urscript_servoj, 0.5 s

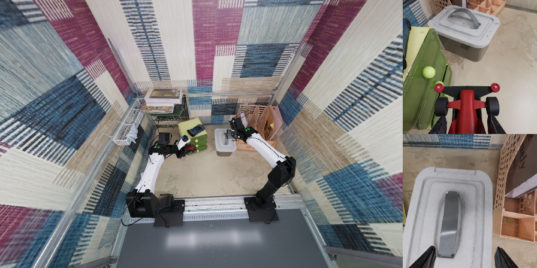R joints 25 97 94 -49 17 21, 426 -163 240, 64 -2 -77, -2 -100 0, 55. L joints -3 73 68 -48 46 47, 302 166 257, 36 -75 -56, -91 -41 -2, 40. Camera -118 75 925, 63 0 -78, -3 -100 -2
servoj([0.4408, 1.6966, 1.6433, -0.8620, 0.2917, 0.3612]) # right
rq_move(99) # right
servoj([-0.0564, 1.2792, 1.1838, -0.8363, 0.8083, 0.8288]) # left
rq_move(143) # left

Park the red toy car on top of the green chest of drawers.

servoj([0.4817, 1.9950, 2.1298, -1.2421, 0.2537, 0.4518]) # right
rq_move(103) # right
servoj([0.0400, 1.4668, 1.5545, -1.1059, 0.8452, 0.8894]) # left
rq_move(156) # left
